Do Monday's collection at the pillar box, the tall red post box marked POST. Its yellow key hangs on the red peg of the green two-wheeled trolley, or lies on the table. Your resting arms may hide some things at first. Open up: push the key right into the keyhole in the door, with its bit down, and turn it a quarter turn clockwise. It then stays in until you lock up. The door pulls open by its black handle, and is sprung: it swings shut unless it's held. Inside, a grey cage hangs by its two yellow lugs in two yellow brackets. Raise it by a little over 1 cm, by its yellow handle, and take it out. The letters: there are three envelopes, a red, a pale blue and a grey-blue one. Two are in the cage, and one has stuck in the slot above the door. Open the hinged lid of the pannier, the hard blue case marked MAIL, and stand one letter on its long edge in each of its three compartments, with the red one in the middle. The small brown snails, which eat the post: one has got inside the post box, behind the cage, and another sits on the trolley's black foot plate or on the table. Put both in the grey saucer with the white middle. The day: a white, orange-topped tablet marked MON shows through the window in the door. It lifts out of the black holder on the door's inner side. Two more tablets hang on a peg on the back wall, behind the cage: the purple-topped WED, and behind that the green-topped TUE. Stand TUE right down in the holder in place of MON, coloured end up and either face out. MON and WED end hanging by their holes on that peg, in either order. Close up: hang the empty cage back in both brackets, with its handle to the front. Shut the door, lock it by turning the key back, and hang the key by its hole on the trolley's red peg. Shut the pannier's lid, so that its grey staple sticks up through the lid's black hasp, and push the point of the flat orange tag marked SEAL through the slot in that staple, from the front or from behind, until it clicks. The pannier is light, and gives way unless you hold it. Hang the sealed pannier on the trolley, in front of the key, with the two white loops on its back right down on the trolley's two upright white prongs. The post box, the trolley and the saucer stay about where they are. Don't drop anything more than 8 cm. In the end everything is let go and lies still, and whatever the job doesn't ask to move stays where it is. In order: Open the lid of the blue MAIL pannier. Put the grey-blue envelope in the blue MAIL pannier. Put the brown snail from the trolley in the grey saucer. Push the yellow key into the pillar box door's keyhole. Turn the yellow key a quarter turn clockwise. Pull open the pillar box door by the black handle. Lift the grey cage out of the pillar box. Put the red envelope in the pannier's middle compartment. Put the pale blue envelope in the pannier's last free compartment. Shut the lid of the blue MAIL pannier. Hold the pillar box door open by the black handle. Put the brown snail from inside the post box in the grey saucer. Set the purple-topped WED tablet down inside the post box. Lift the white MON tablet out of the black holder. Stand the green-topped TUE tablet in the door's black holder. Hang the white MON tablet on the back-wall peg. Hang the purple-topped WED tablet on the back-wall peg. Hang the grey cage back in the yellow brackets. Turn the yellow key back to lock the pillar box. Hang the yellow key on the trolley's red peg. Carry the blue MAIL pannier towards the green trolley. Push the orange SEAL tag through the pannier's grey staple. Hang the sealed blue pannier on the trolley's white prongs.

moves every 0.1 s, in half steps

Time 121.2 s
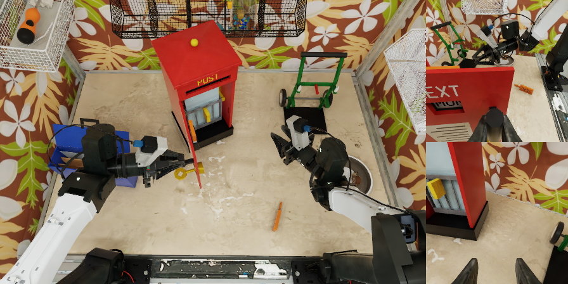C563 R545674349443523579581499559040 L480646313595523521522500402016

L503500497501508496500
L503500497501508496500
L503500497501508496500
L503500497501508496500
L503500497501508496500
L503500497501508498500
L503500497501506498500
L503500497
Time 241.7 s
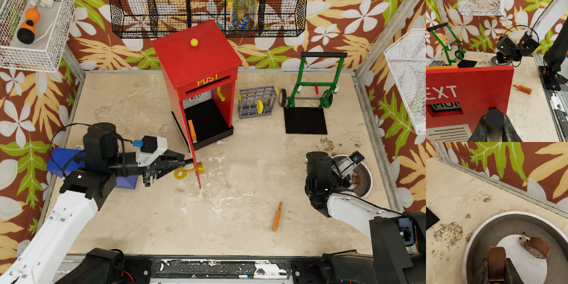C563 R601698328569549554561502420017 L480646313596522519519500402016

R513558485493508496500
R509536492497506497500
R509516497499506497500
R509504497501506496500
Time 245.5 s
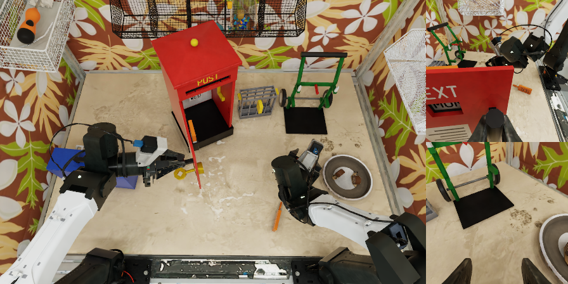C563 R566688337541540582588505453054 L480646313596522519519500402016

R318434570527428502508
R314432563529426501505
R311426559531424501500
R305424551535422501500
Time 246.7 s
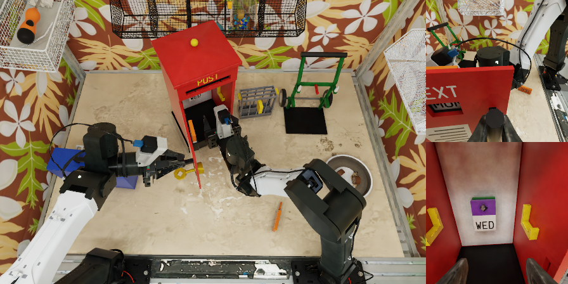C563 R494669364462502592592500538060 L480646313596522519519500402016

R424472593508486501500
R453496563503488497500
R470510528497488495500
R478512497497488495500
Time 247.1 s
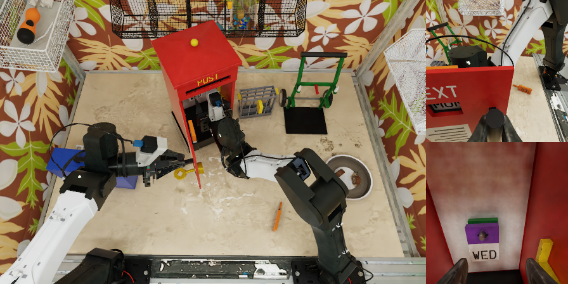C563 R489667375461500592592500539060 L480646313596522519519500402016

R477502493501488496500
R479498493503490499500
R479496493503490499500
R479496493503490499500
R479496493503490499500
R481496494503490499500
R479496493503490499500
R479496493502490501500
R479496493502490501500
R481496494502490501500
R479496493502490501500
R479496493502490501500
R479496493502490501500
R481496494502490501500
R479496493502490501500
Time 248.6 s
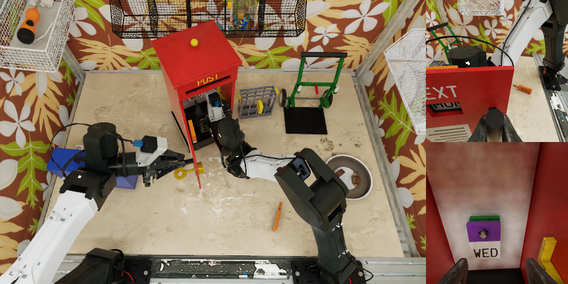C563 R489668375460501592592499540060 L480646313596522519519500402016

R483496495502492501500
R485496495502492501500
R487496496502494501500
R487496496502494501500
R487496496502494501500
R487496496502494501500
R486496498502494501500
R488496498502494501500
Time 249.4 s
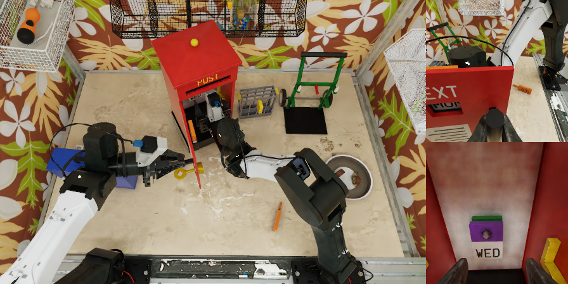C563 R488668375459501591591499541060 L480646313596522519519500402016

R490496497
R492496498
R494496498
R494496498
R486496512
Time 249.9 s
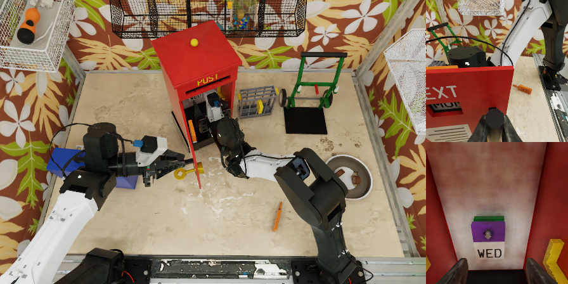C563 R487668375458501591591499542060 L480646313596522519519500402016

R476496524
R479496521
R481502521
R483506520
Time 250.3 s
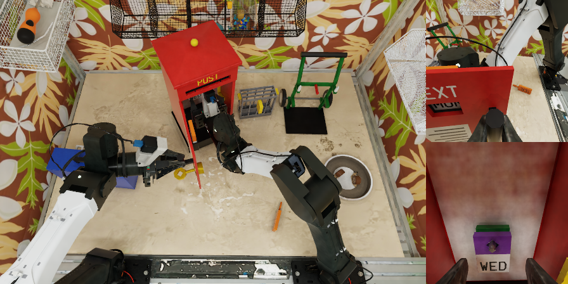C563 R484666378457499590590500543060 L480646313596522519519500402016

R482504524
R487508515
R489508513
R490506512
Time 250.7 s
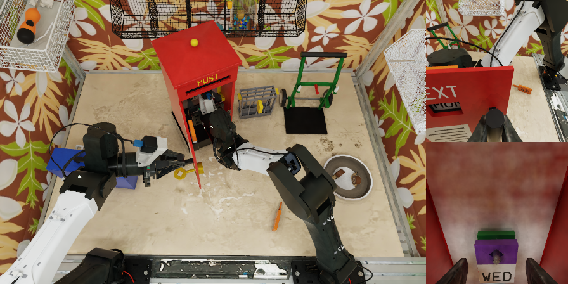C563 R481667381457499590590499543060 L480646313596522519519500402016

R487504515
R489504515
R489506515
R492506512
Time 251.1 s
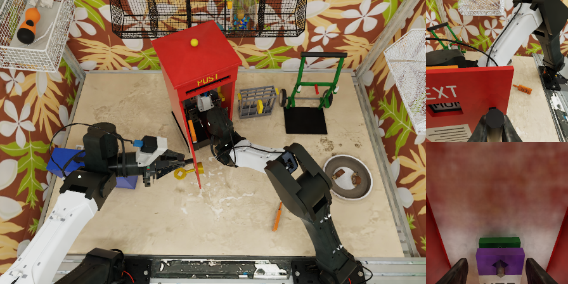C563 R479666383457499590590499543060 L480646313596522519519500402016

R495506509
R498506506
R501504503
R501504503
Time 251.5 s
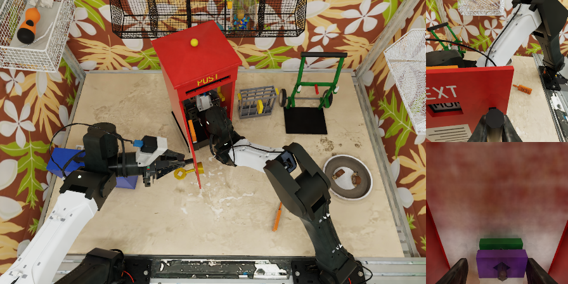C563 R479667383456500590590499544060 L480646313596522519519500402016

hold
R501502503
R501502503
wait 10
R505502504500502500495
R509502505500506500495
R509502505500506500492
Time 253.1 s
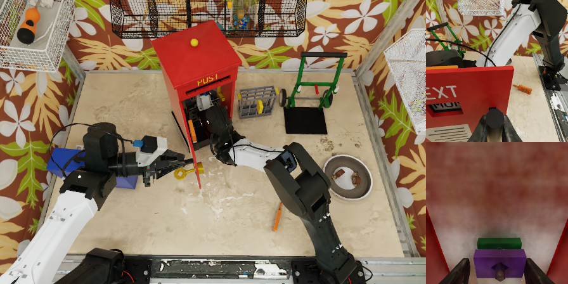C563 R479667384457501590590499543055 L480646313596522519519500402016

R507500504500504500492
R506500502500504500492
R506500502500504500492
R502500501500504500492
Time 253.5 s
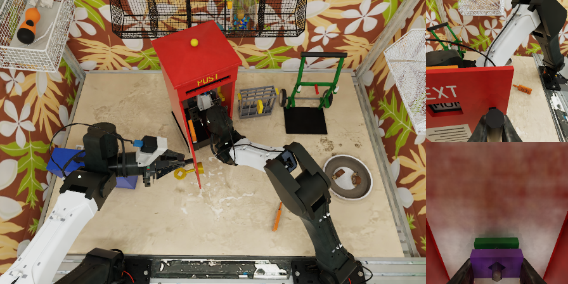C563 R480668384457501590590499543046 L480646313596522519519500402016

R502500501500502500492
R503500499500502500495
R503498499500502500495
R503500499500502500506
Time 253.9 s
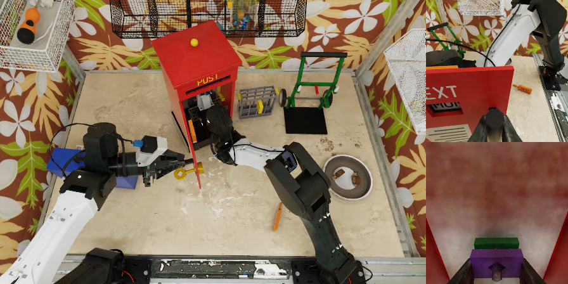C563 R480668384457501590590499543046 L480646313596522519519500402016

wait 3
R503492499
R503484499
R503476499
R503468499
R503468499
R503468497
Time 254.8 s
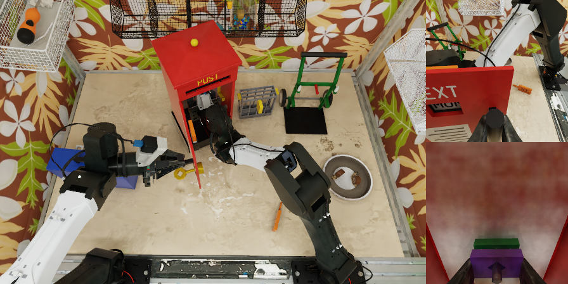C563 R480668385457502590590498543046 L480646313596522519519500402016

R507472485
R509472471503500503500
R515476461505500504500
R520478456507502504500
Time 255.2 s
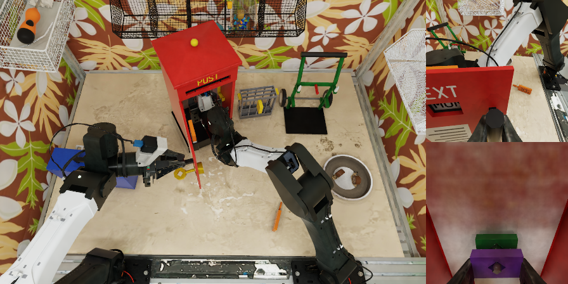C563 R481667383457501590590498543046 L480646313596522518519500402016

R521478454507502504500
R525482449507504504500
R533492435502502501500
R539494424
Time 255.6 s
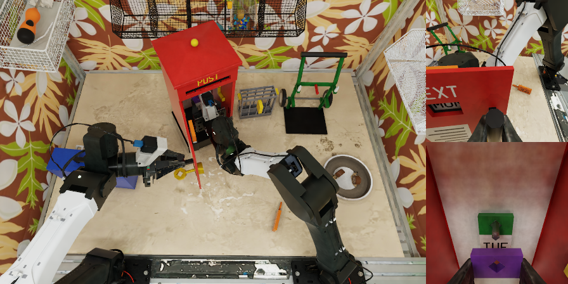C563 R485673375457504590590497543046 L480646313596522518519500402016

R544476413505500506500
R530444432513500512500
R531438434514500515500
R536448432510500514500
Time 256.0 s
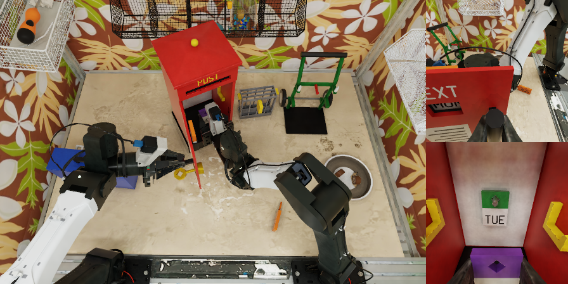C563 R491675365456507590590496544046 L480646313596522518519500402016

R546470420505500510500
R531462441507500511500
R532478464503500511500
R539498483496502507500
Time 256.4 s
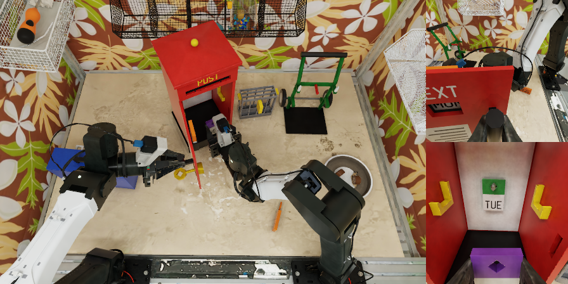C563 R496678357456509589589495544046 L480646313596522518519500402016

R553520485488502505500
R554532496483500501500
R549536503481500500500
R539536504481498500500
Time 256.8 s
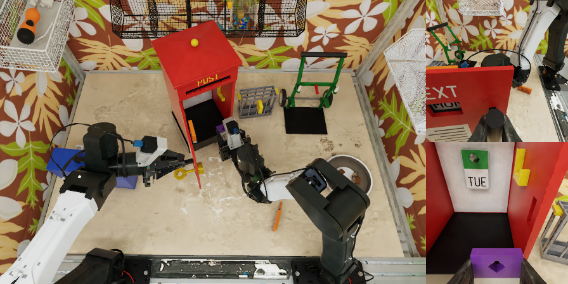C563 R505686358459519589590496542046 L480646313596522518519500402016

R528536498483496501500
R516536497485496501500
R509534499489496501500
R503536499491496501500
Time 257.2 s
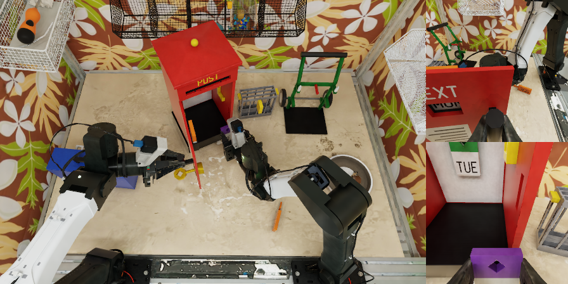C563 R508691359459525588590497543046 L480646313596522518519500402016

R503530499493498502500
R499518502
R497506503500498506500
R494504506502500507500
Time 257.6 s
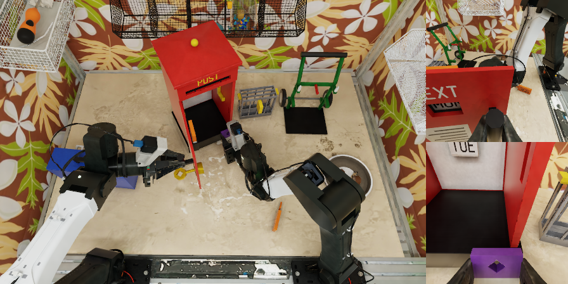C563 R508697359459529586590496544046 L480646313596522518519500402016

R493502510501500509500
R492496512503500509500
R493494508503500509500
R497494503504500508500
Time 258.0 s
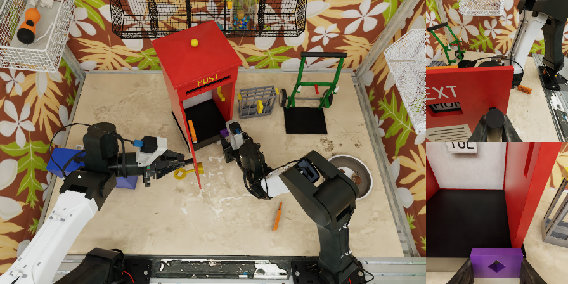C563 R507698360459528587590497544046 L480646313596522518519500402016

R497494501502500507500
R498494499
R498494499
R498494499
R500494500
R500494500
R498494499
R498494499
R498494499
R498494499
R498494499
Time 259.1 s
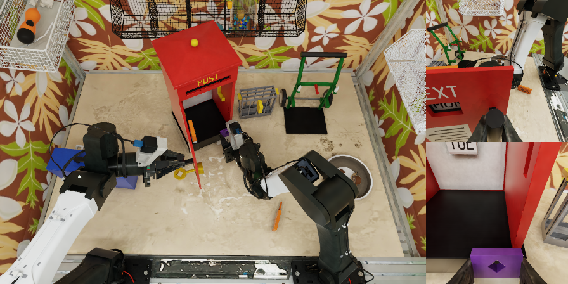C563 R507698360459528587590498544046 L480646313596522518519500402016

R498494499
R500494500
R500494500
R500494500
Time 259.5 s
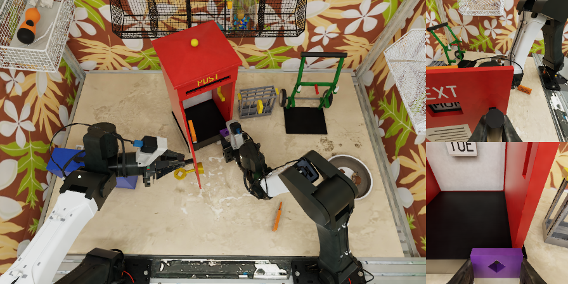C563 R507698360458527587590499544046 L480646313596522518519500402016

R500496500
hold
R500496500
R500496500
R500496500
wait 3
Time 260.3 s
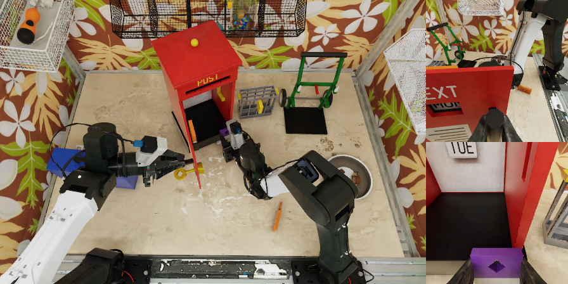C563 R507698360458526587590499544046 L480646313596522518519500402016

hold
hold
hold
R503500499500500500515 L500500500498500499490
R503500499500500500515
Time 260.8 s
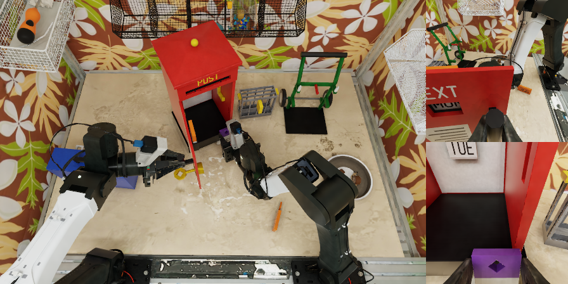C563 R507697360458526587590499544055 L480646313596522518519500402016

R503502499500500500510
R503504499
R503504499
R503506497
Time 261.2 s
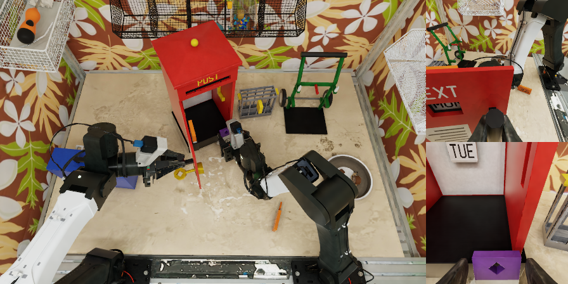C563 R507697361458525587590500544060 L480646313596522518519500402016

R503508497 L502502501
R503508497 L501502498
R511484466499492497500
R519460433498486499500
R502424429503462505500
R470384450508442513500
